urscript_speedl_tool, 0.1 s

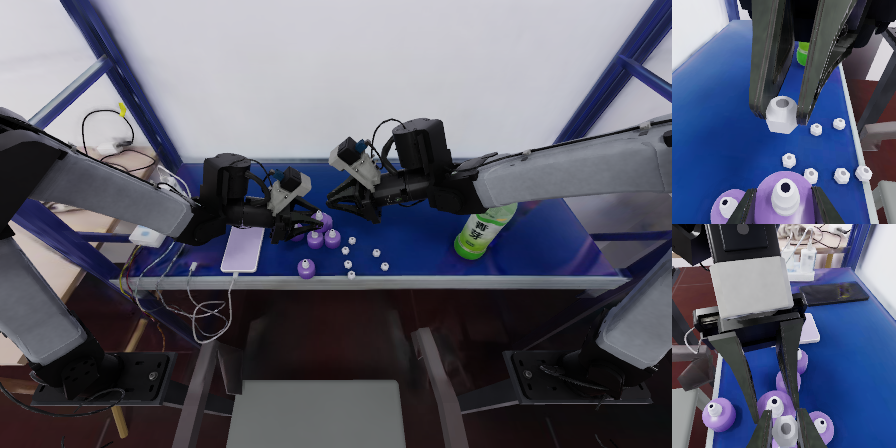R -8 405 364, -91 40 13, 14 -1 99, 16. L -43 456 358, 93 33 13, 14 -1 -99, 32. Camera 550, 0 80 60, 100 1 0

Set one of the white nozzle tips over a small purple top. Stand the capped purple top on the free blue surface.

speedl(in_tool([0.001, 0.007, 0.005, 0.00, 0.00, 0.00]), a=5) # right
rq_move(228) # right
speedl(in_tool([0.000, 0.000, 0.000, 0.00, 0.00, 0.00]), a=5) # left
rq_move(181) # left
